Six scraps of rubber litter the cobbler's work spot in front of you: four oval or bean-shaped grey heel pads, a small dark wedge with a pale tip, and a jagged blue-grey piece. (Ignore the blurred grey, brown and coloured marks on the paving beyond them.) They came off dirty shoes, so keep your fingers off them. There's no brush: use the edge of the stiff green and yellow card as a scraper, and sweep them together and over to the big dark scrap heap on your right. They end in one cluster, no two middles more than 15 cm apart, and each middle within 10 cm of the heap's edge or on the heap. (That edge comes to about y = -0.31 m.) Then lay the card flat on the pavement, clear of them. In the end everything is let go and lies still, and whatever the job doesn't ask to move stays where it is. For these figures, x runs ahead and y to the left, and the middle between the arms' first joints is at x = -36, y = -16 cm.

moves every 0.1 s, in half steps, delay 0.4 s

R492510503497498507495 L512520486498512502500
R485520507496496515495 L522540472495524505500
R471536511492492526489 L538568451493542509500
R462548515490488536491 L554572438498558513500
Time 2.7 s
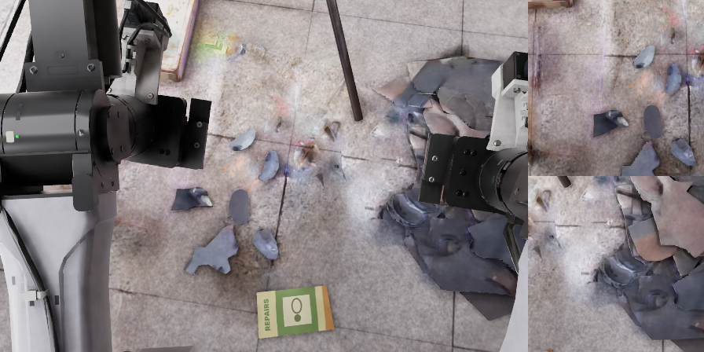C569 R559626297508589545599500483092 L471625311512586549598496483092

R456554518489486542487 L563576430500568512500
R452554516489486544491 L563576432502570512500
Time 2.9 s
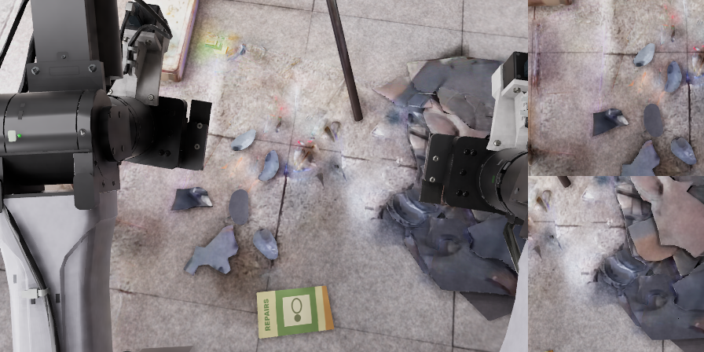C569 R558627297507589545599501483088 L471629310512588545598496481092

R448550517489484544487 L562580436500572510500
R448546517492484546491 L562584438499572508500
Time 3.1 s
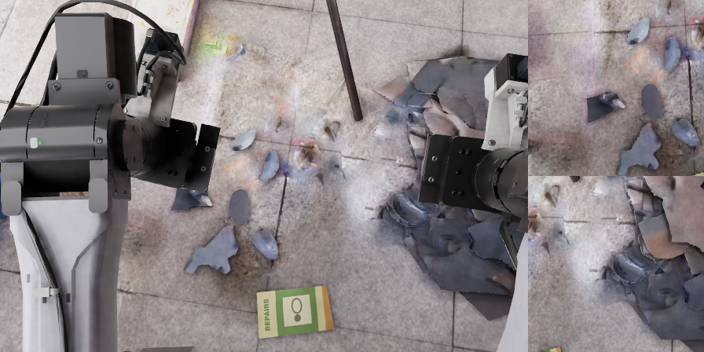C569 R557629298502590543599506485082 L473635306514590541596497473092

R448546517492484546488 L562584438497570509495
R448548515492484548492 L564586436497570509495
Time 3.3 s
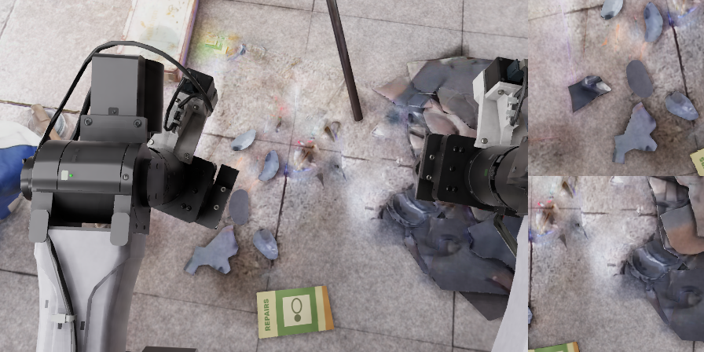C569 R554634299492591540598515486074 L478642300517592535591500458092

R448544517492484548487 L562584436497570509500
R448542519494484548491 L558586437497568509500
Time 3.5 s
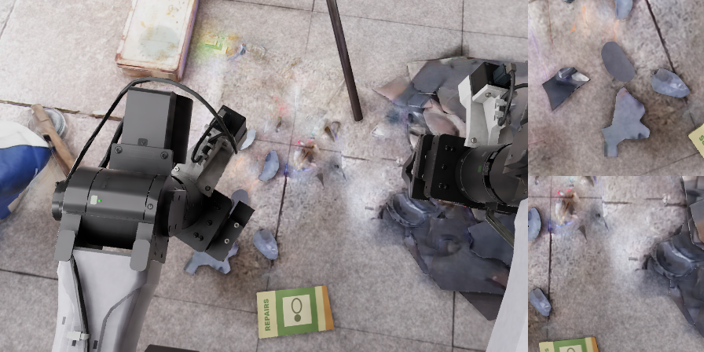C569 R551638301482591536596524488066 L482650294519594529582501443092

R448542519494484548487 L554586438497566509500
R448542519494484548491 L554588438497564509500
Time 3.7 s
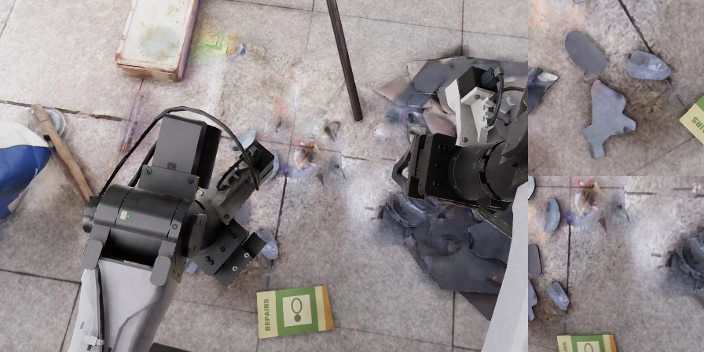C569 R548643302471590532594534490059 L487658288521595522570501429089

R446540517494486548487 L553590440498562511500
R446538517494486550491 L553592442498562511500
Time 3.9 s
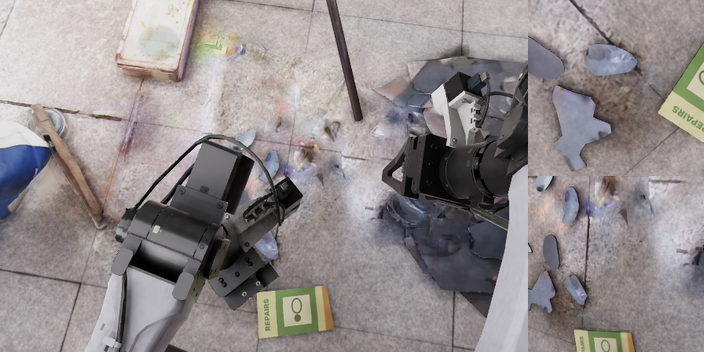C569 R545647303461588527590543492051 L492666282522596515556500417088

R455522512498490537495 L537562465499542506500
R469504507500492526500 L520530488502522502500
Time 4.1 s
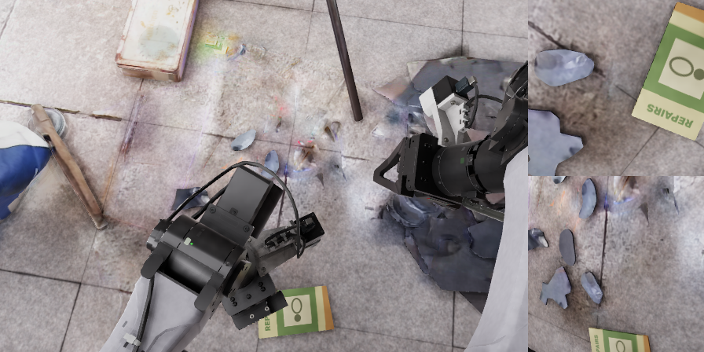C569 R542651304451584523585552493043 L497674276521597508540498408088

R478490502503494518500 L509504507506508497500
R480488499502496514500 L503500506504504499500
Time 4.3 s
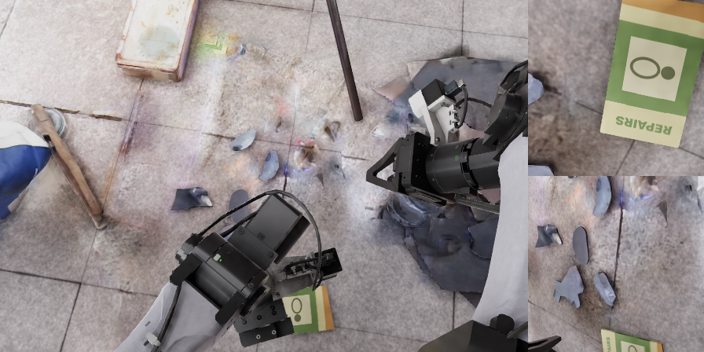C569 R539656306443579520580560494035 L501681270519598502523498403088

R482490499500496512500
R483492497500498512500 L496500499
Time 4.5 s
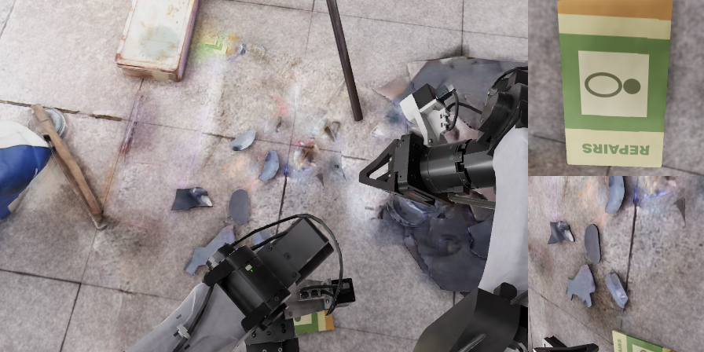C569 R537659307437575518576565494032 L504687267516599498511496401088

R485494496498498511500 L495500497
R489496496497498507500 L495500497
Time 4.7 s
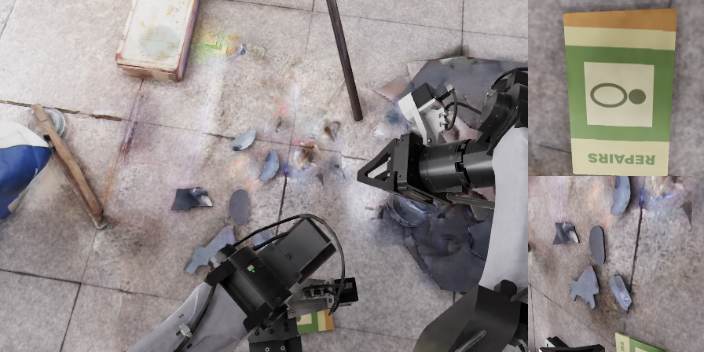C569 R537658307435574518575566495032 L505687267518598499510497401088

R493498493497498505500 L495500497
R495498493 L495500497
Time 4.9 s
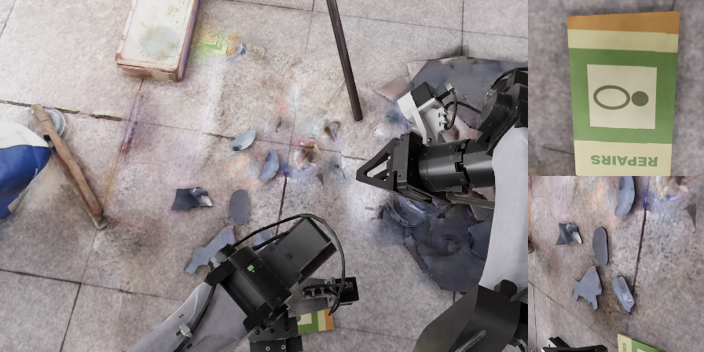C569 R536658307434573519574567496032 L505687268518598500510498401088

R497496492 L497500496
R499498494
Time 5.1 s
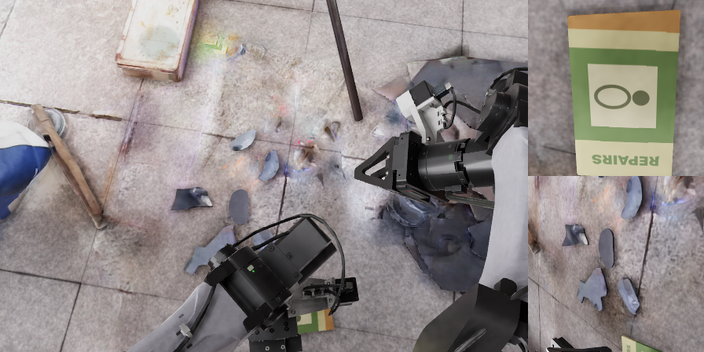C569 R535658308433571519572569497032 L505687268518598500510498400088

R499498496
hold
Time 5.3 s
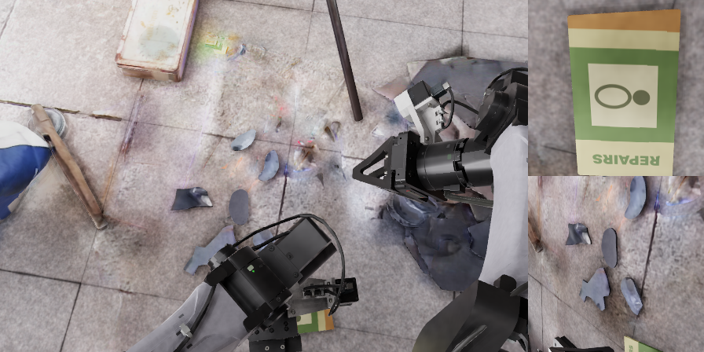C569 R535658308432571519572570498032 L505687268518598500509498400088

hold
hold
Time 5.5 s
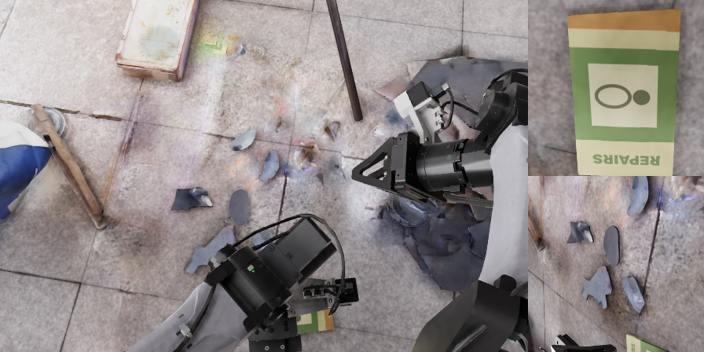C569 R534657307431570518571570497032 L505687268518598500509498400088

hold
L497516496
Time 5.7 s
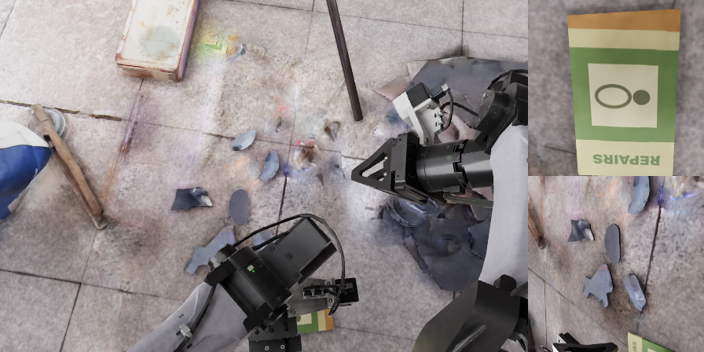C569 R534657307431570518571570497032 L505687268518598500509498400088

L497532492
L499550492500498500500
L506552499
L514544508505494493500
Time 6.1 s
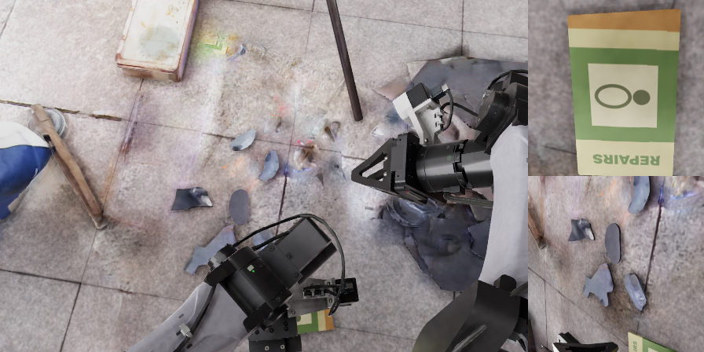C569 R534657307431570517571571497032 L505687268517598500509498400088

L516538511505494493500
L517532513505494493500
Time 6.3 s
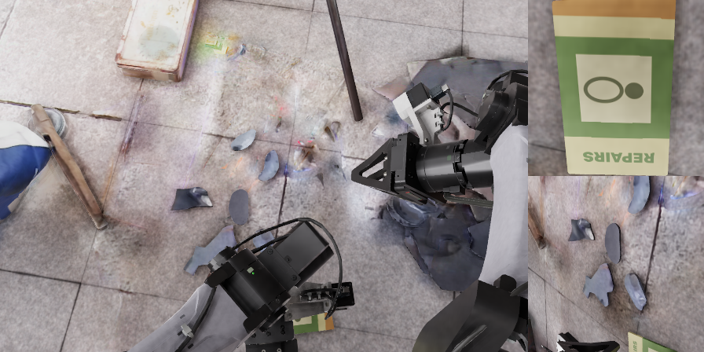C569 R534657307431570517571571497032 L503690266515599498509497400088

L516528511503494493500
L516524511503494495500
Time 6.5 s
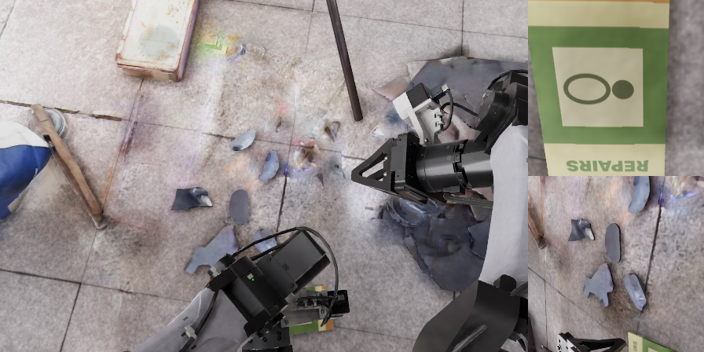C569 R534657307431570517571571497032 L502694265514599497508496400088

L514522510503494495500
L512522510503496495500
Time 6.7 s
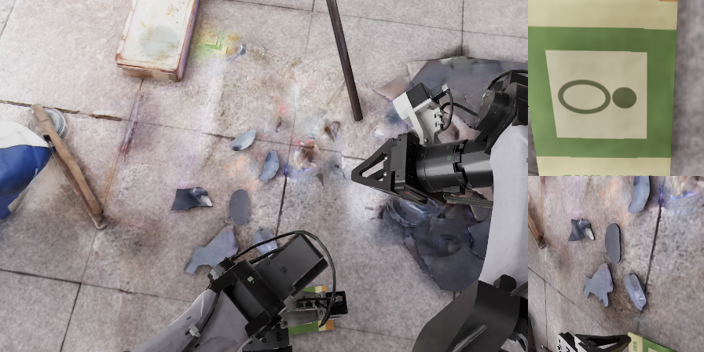C569 R534657307431570517571571497032 L502697265515599498508497400088

L510522508501496496500
L510518508
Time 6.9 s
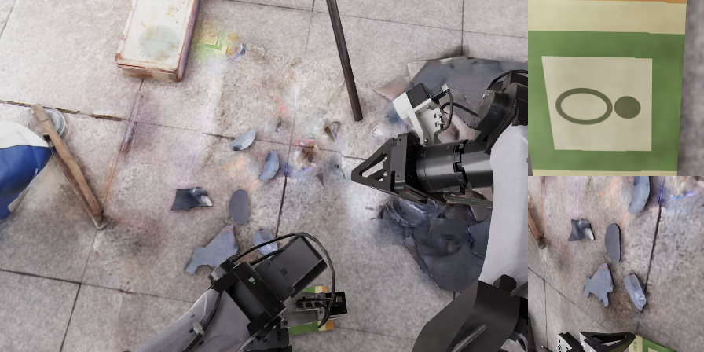C569 R534657307431570517571571497032 L502699265515599498508497400088

L510514508
L509514507
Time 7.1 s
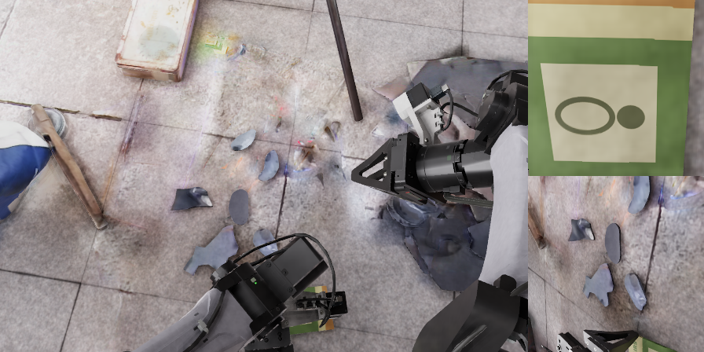C569 R534657307431570517571571497032 L503701265516599499509497400088

L509512505
L509512507
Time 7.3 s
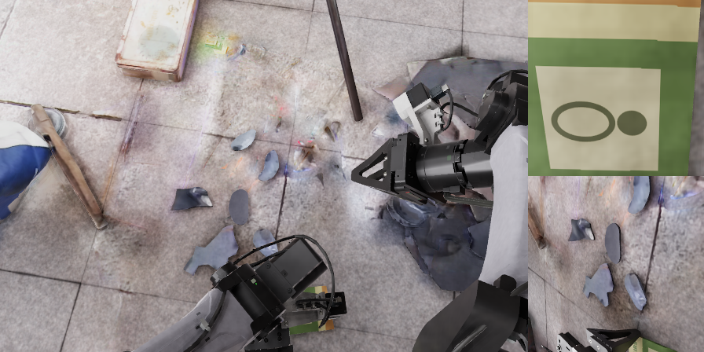C569 R534657307431570517571571497032 L503702265516599499509497400088

L509512507
L509512507
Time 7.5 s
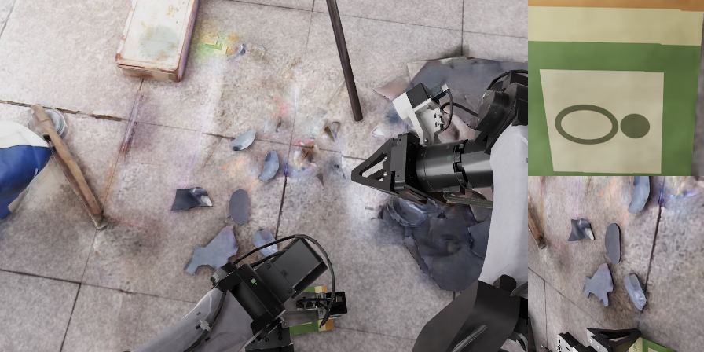C569 R534657307431570517571571497032 L503702266516599499509498400088

L509512507
L509510507
L509510507501496496471
L509508507501496496471
L505510505500496498484
L503510504500496500489
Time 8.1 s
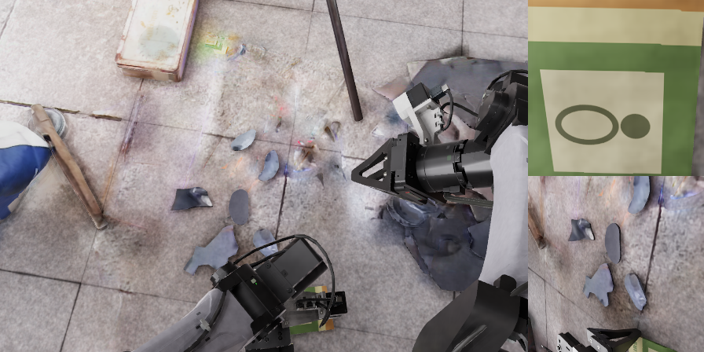C569 R534657307431570517571571497032 L503702266516599499509498400088

L503492504498490498489
L505474503497486496489
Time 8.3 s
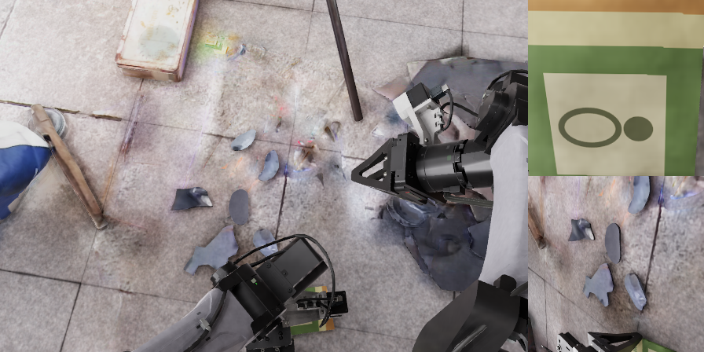C569 R534657307431570517571571497032 L504702266517599499509498400072

L498452511494474491490
L495432519492464487490
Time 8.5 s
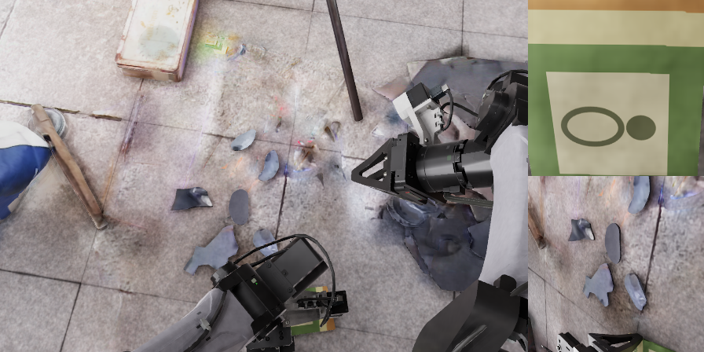C569 R534657307431570517571571497032 L504702266517599499509498400070

L487436531487454484490
L480452528481450483490
L472470527477450482490
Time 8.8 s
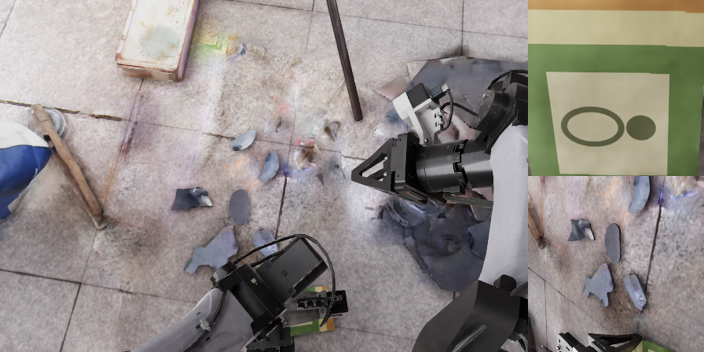C569 R534657307431570517571571497032 L503701266517599500510498401070

L475472529478452479490
R488504502500500502500 L479470534481454475490
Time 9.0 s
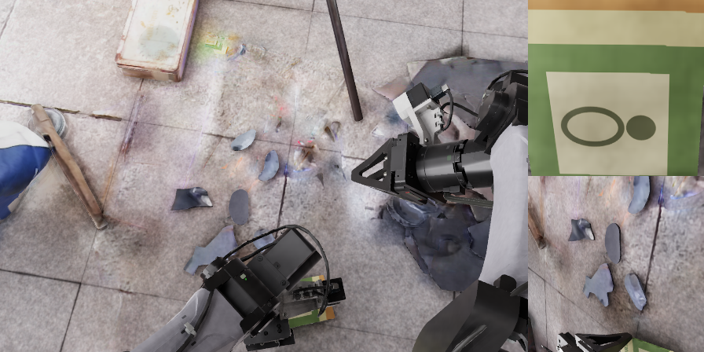C569 R534657307431570517571571497032 L502696269520598502519498402070

R472508505 L484470537481458475490
R453516510501502506500 L484472537481460475490
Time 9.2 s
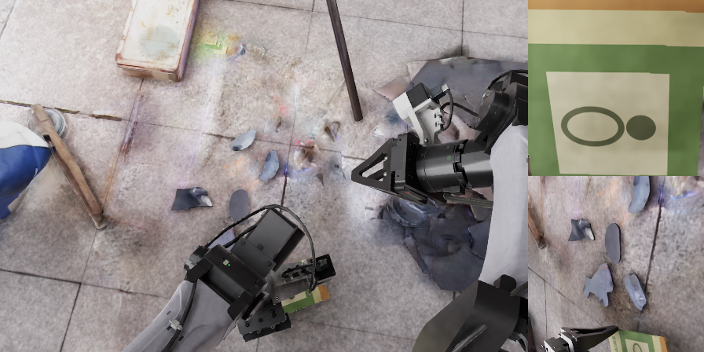C569 R534657307431570517571571497032 L499693272522598502533495406070

R439524513502502510500 L484472539483460474490
R431530514502504514500 L485472541485460472490
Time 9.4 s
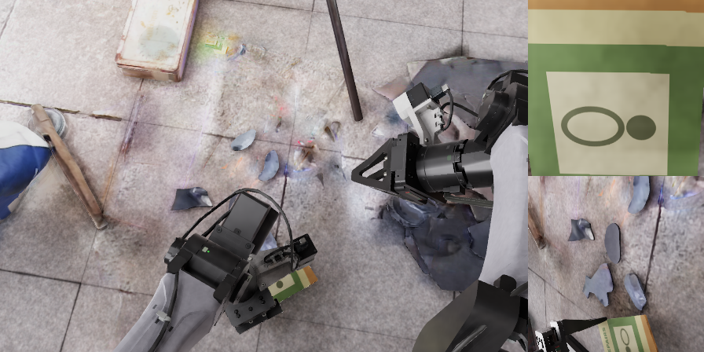C569 R534657307431570517571570497032 L495692275525597502547490412070

R428528520503506518500 L483472544485460472490
R427526525505508517500 L484470545485458472490
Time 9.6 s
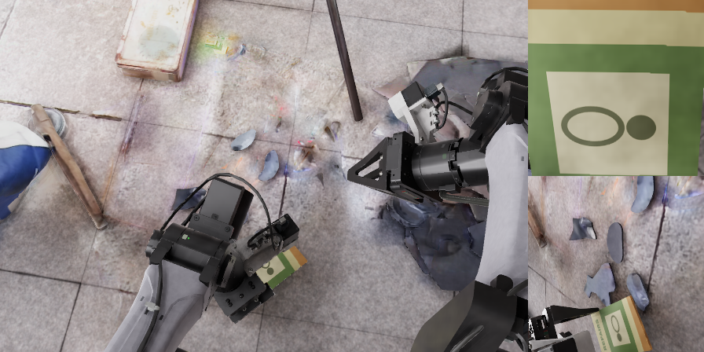C569 R532657307431570516571570498032 L492691278529596502558484420070

R428522529507508519500 L484470547485456472490
R428520529507508519500 L484470547485454472490
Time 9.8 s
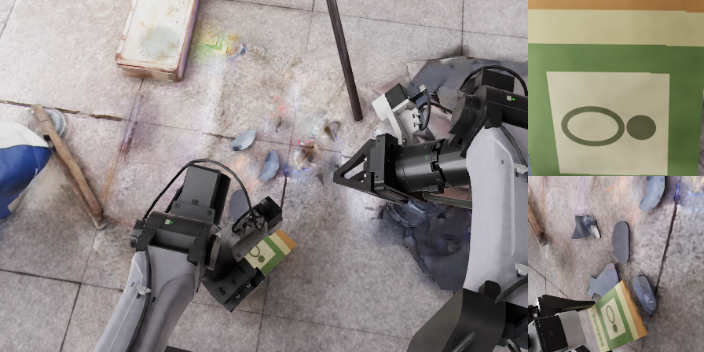C569 R527659307431570515571570498032 L489690281532595503567479428070

R428518531507508519500 L482470546483452472490
R426518531507508519500 L482470548483450472490
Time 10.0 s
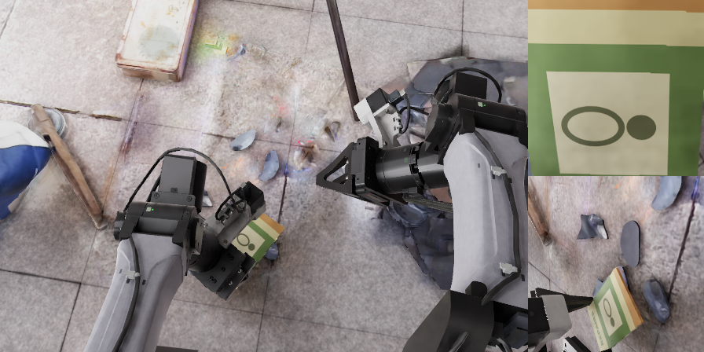C569 R521662307429569514569572498032 L486689285536593504574474437070

R426518529510508521500 L480470548483448472490
R426518529510508521500 L480472548485448470490
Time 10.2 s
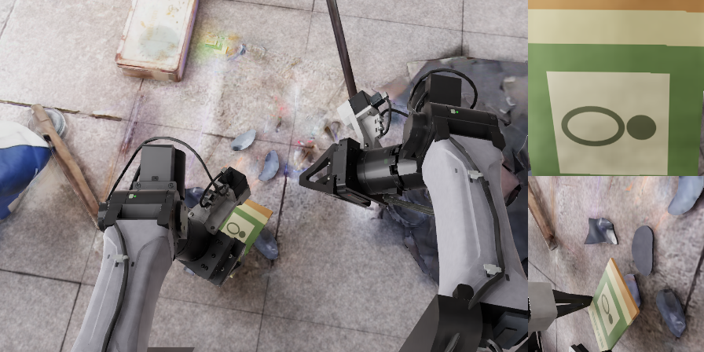C569 R514665308427567514567574498032 L483687289540592506580469449070

R426516531510506521500 L480472548483448471490
R427512533510506521500 L478472550483446471490
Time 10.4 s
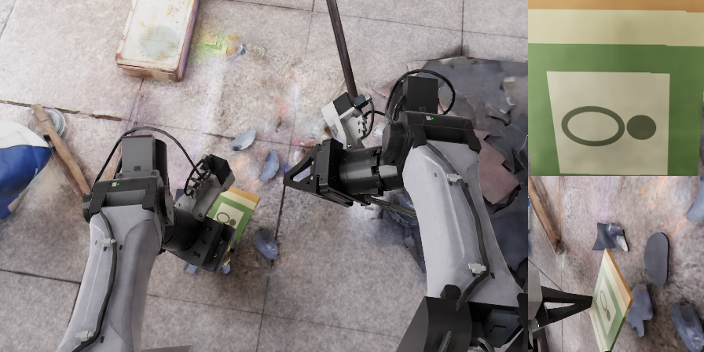C569 R510666309426566514566575497032 L481686292542591507583465457070

R426514531510506521500 L479470552483446471490
R426520529508504521500 L488476537488460476490
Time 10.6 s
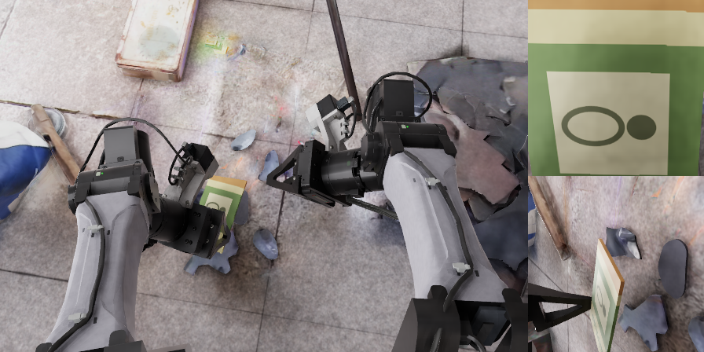C569 R504669310424564515564577496032 L478685296544589510586461468070

R427522527506504521500 L502482522492474479490
R450518525505504517500 L510486510495486483490
